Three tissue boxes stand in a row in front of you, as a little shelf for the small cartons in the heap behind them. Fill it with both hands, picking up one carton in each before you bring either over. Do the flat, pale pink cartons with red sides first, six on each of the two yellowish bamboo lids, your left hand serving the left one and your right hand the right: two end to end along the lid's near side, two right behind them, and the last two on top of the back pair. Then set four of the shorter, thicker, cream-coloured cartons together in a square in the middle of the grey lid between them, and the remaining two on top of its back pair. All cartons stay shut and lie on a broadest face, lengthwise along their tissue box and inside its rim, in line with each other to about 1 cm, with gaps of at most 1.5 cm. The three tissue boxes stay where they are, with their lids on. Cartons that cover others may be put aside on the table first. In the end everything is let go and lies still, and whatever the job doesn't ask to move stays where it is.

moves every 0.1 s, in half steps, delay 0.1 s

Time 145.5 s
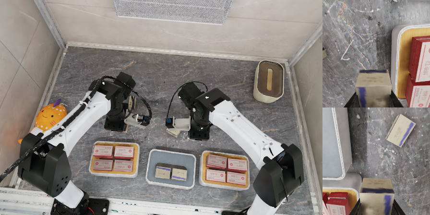C563 R538700322500600500511500599036 L469701329501600501489501401035

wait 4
R488500483
R476498464
R459496432500504500490
R449490413502508502490
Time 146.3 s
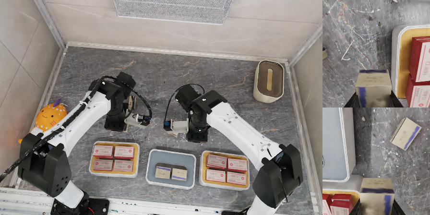C563 R535702317502600498508502600036 L469701330501600501489501401035

R449492415506512503490
R450500429507516505490
R465518451507518505490
R473530471506516503490
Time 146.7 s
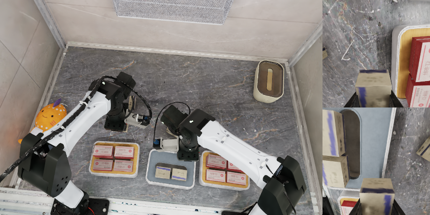C563 R527703302503600498509502600036 L469701330501600501489501401035

R483532490507514505490
R484528502509512507490
R487520507509510507490
R486516505509508507490
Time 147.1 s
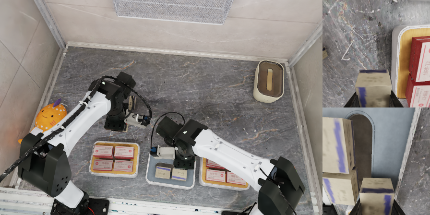C563 R526709299504600497513502599036 L469701330501600501489501401035

R486510503509506507490
R490508501507504505490
R492500503507504505490
R492496505507504505490
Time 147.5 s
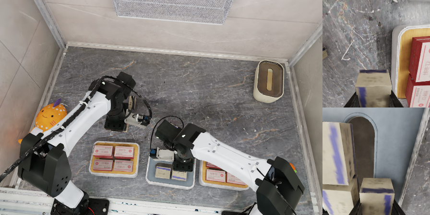C563 R525712298503600498513502599036 L469701330501600501489501401035

R493494507507504505490
R494494505507504505490
R494494505506504503490
R496494504506504503490
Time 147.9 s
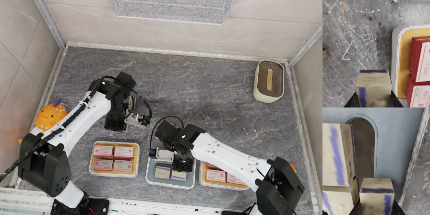C563 R525712298502600498513501599036 L469701330501600501489501401035

R497494506504504504490
R499494506
R501496506502502502514
R500498504502500500505
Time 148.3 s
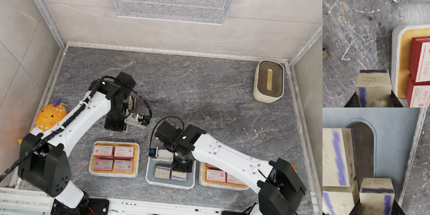C563 R524711298500600500515500599037 L469701330501600501489501401035

hold
hold
hold
hold
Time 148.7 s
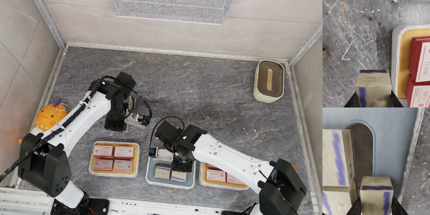C563 R524711298500600500515500599041 L469701330501600501489501401035

R504476498
R506452495498500498500
R524432501500504500500
R541420508502508502500
R580450532500518500532 L517498490502502498490
R607482559498528498532 L534496478
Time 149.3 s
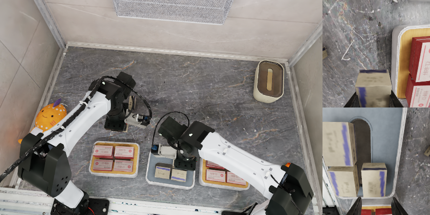C563 R529701300498600502520498598056 L469701329501600501489501401035

R604520590496534496517 L564494457
R589544601493534495500 L582490441502502498490
R550558615494530497500 L601488427
R520564633496528498500 L610486420
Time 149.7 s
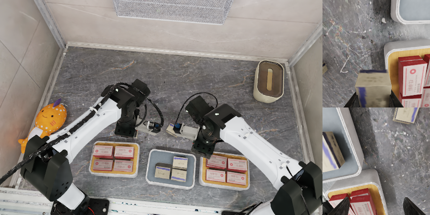C563 R546704315501600500543500590072 L483700320502600502483502402035

R487550624500522502500 L612490420500492500490
R467536606502518502500 L608498422498490504490
R472520561502510502500 L586526439495488507490
R483512528 L565544453495488509490
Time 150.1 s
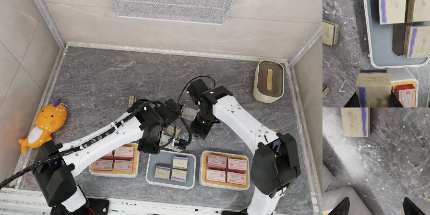C563 R544710333500600502552498585072 L504697306505600502479503402035

R494510503 L537554474497488508490
R496510500 L529554489500490504490
R496510500 L518554498502492502490
R496510500 L508558499500494504490
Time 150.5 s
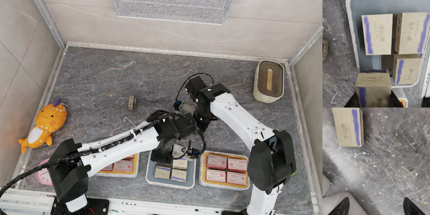C563 R544710334500600502553498585072 L509702302504600501483502401035

R496510500 L500554500501496506490
R496508500 L500548500
R498506498 L498540496
L497536494
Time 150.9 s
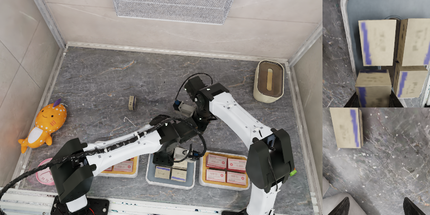C563 R543712334501600500553499585072 L510707301504600501485502401035

L495532494
L494530497
L494526499
L492526499499500506490
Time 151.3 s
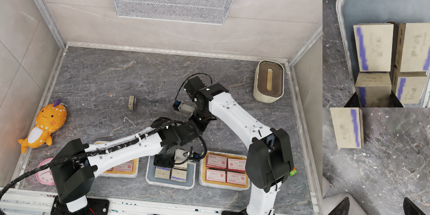C563 R543712334501600500553499585072 L511708301504600502485502401036

L492524499499500506490
L490524499499500506490
L490524499499500506490
L492522499499500506490
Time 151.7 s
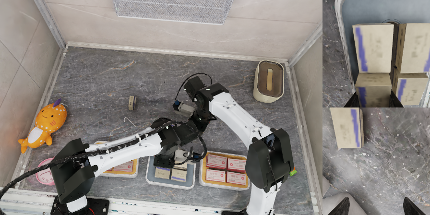C563 R543712334501600500553499585072 L510709300503600501485502401035

L496514502500500504514
L498506502502500502506
hold
hold
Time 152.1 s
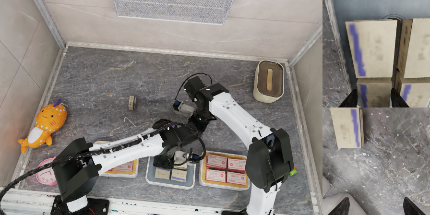C563 R543712334501600500553499585072 L510711301501600502485502401042

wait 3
L494474497
L487450495500502502500
L472428505500482502500
L464408520504460500500
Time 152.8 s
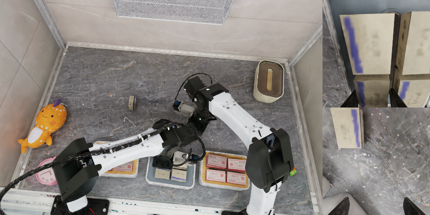C563 R543712334501600500553499585072 L508709300499600501485501401042

L438422543504422502540
L414444565501392508540
L404472579495372513528
L412484580492364515508
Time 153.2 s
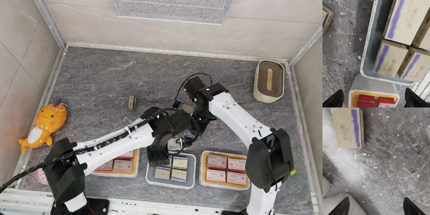C563 R543712334501600500553499585072 L498701309496600500530501405084

L426492578489362513500
L436502575485360514500
L441508573481360510500
L447508570479360506500
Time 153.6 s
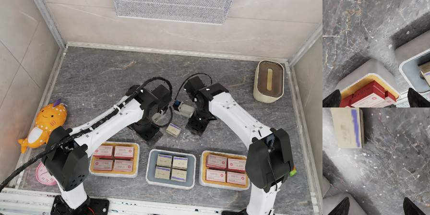C563 R543712334501600500553499585072 L487702323492599492585502447088

R476500501 L455504569478360500500
R452500503 L459506571478358498500
R412500509 L463508572477358494500
R389500516 L466510578477358492500
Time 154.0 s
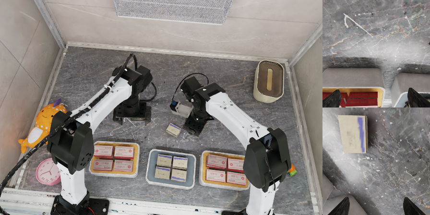C563 R537711334500600501551499586072 L479704337503598482599500515088

R397502513 L469510588481360488500
R418502505498508498500 L474512599484360484500
R464502498496508496500 L479514607486358481500
R492502497496508496500 L482514615488358481500
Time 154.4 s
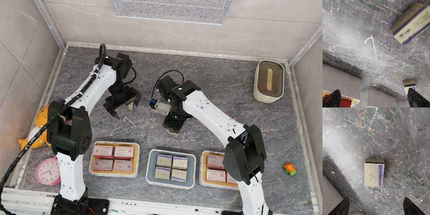C563 R520711336499600502550499586072 L472707351521596483565499576088

R508502497496508496500 L493512607488374481500
R508502501498506498500 L504508598490390483500
R506502503 L511502565493426487500
R505502506 L510498539495456490500
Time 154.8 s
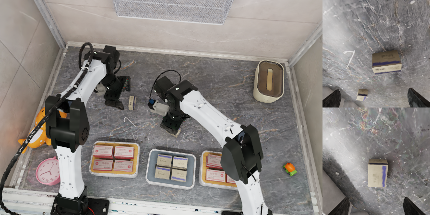C563 R520711335500600500552499586072 L471710365533594495515500599088

R505502506 L504494520497478492500
R502502504 L501494514499488494500
R500502504 L499496510500492496500
R502502504 L499496508500494496500
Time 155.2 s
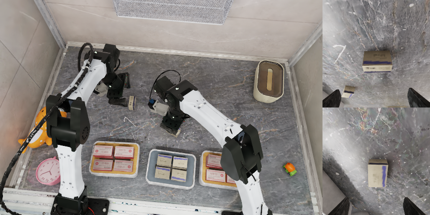C563 R520712335500600500552500585072 L472710367535594497507500600088

L497498506
L496498504
hold
hold
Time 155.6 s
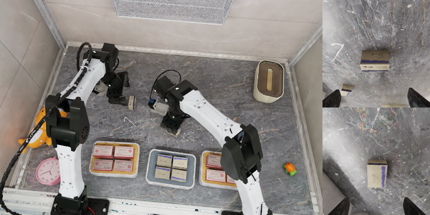C563 R520712336500600500553500585072 L472709368536593498505500600088

hold
hold
R498510502500500500490 L502510504500502500491
R496520504502500500490 L501520508502502502491
R498540504502500500495 L507538507500502500495
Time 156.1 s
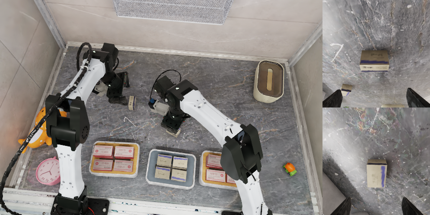C563 R520712336500600500553499585063 L472710368536593498505501600080

R500558502 L510552503
R502568498498500498500 L514560497
R500564502 L515564490
R497554506 L515554494
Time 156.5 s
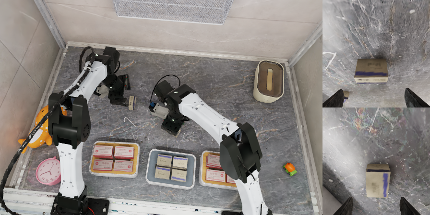C563 R521720335501600499553500585063 L472718369536593498504501600080

R498544504 L519544494
R498532504 L518532496
R500524502 L515524494
R500518500 L511518493
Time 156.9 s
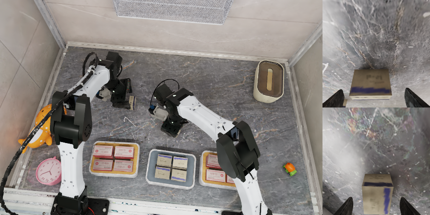C563 R520725336501600500553500585063 L474722369537593499504500600080

R502516498 L507516489
R502514498 L507514487
R504514496 L507514487
R504512496498500498486 L507512487494502501485
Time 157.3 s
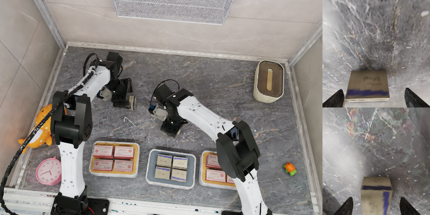C563 R520725336500600501553499585063 L474723370537593500504499600080

R504512496498500498486 L507512487494502501485
R504510496498500498493 L507512487496502500492
R504508498 L503506490
R502504498 L501500494
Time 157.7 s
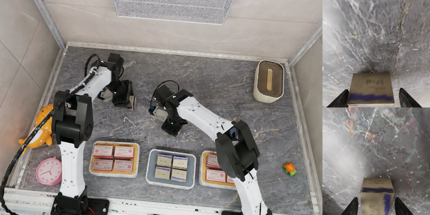C563 R520727336501600500553500585050 L475725368537593497505501600065

L500494502
R500500500502500500470 L500494502502500500470
R500498500502500500470 L500494502502500500470
R500498500502500500484 L500494502502500500484
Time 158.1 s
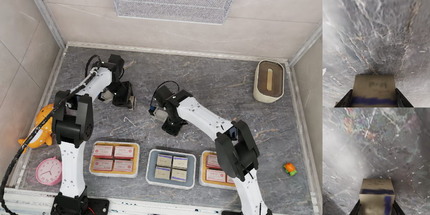C563 R521727336501600500553500585035 L475725368537593497505502600052

R500498500500500500485 L500494502502500500484
R500498500500500500484 L500494502502500500484
R505480491498500496490 L493478489494500503490
R512462483493500495490 L487464475489500507490
R513418489498496498490 L476444486496512523490
R512376497502490502490 L464428506508526537490
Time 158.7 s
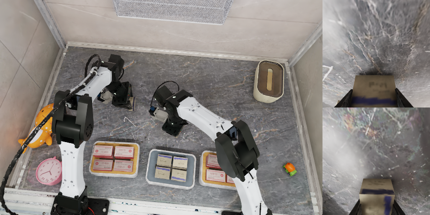C563 R522726334503600497553501585036 L474723366535593493505506600051

R553360490507476505490 L458434521522554556490
R598356472509464507490 L452456517527578570490
R645386446504454504490 L450472517538588578490
R660420439502448502490 L451472527551592581490
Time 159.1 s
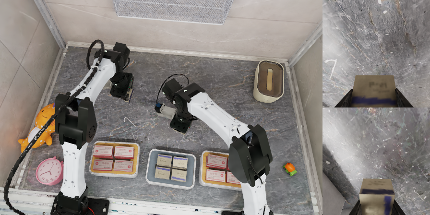C563 R534709331501600499544500590036 L472713370510599503535494594051

R658452439502444500490 L451466535564592576490
R653468444502440500490 L459448547579594566490
R628468456504446504490 L459438553587590559490
R607462467508452503490 L462438556590586555490
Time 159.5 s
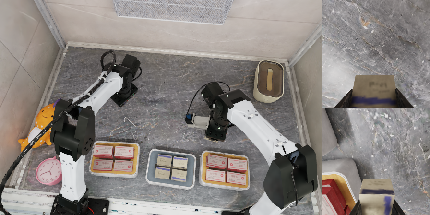C563 R562705320502600496526503596036 L466714366487595528576491565051

R559466484508462503490 L464444556589580547490
R523476494506472503490 L467446554587576539490
R502482498504480502490 L462476536566570535490
R496486498504486502490 L454504519550562533490
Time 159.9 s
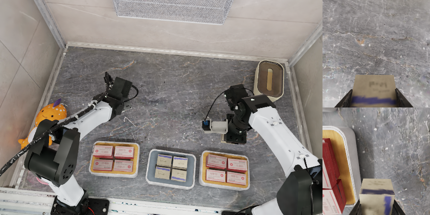C563 R570703319501600499515501599036 L460717363489581558596494526051

R496486498504490502490 L468494525537542524490
R496486498504492502490 L492474535530528515490
R496486498502494502490 L509446551531516505490
R498486496 L509448545526510501490
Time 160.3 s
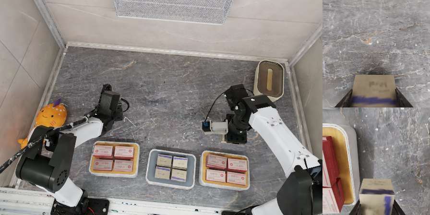C563 R570702319501600499511500599036 L455722362492576565600502509051

R498490496 L506458534520504500490
R498492498 L503462530518502500490
R496494498 L503466524516500498490
R496496500 L500472520512500499490
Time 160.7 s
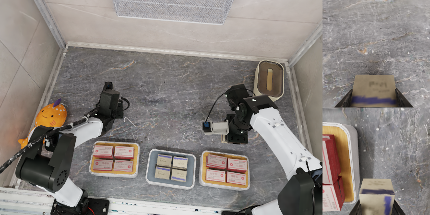C563 R570701318501600500510500599036 L456719364494572569600502507051

R496496502 L497480512508498499490
R498498502 L497490508
L496496504
L494498503
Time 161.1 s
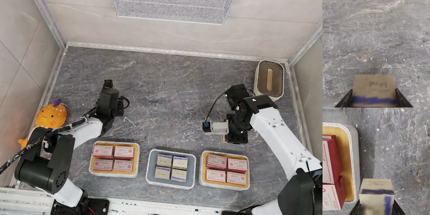C563 R569701318501600500510500599036 L457717366495569572600501506051

L494500501
L496502498
hold
hold
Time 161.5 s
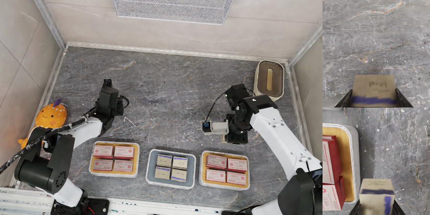C563 R569701318500600500510500599036 L456716366494569572600501507051

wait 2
L500510496
L499518494502500502490
L499532492500500502490
L499548486
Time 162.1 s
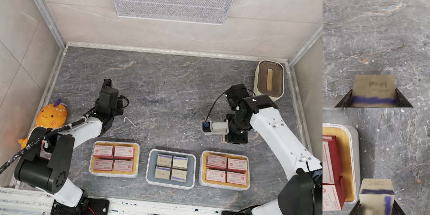C563 R569701318500600500510500599036 L456716367494567574600501508051

L498562482494502501490
L498570480492502501490
L500560484492502501490
L503548488494502501490
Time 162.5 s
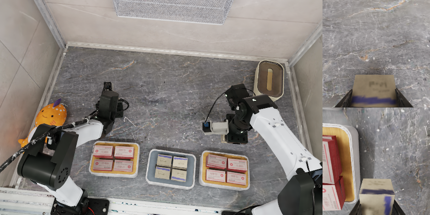C563 R569701318500600500510500599036 L455721366493568573600501508051

L503538488
L503536486494502501490
L500538484492502501490
L500538482492502501490
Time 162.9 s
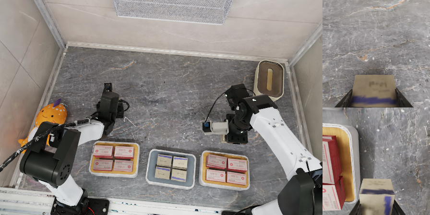C563 R569701318500600500510500599036 L455722367494566575600501508051

L500538482492502501514
L500538482490502501514
L500536482490502501512
L500534482490502501500
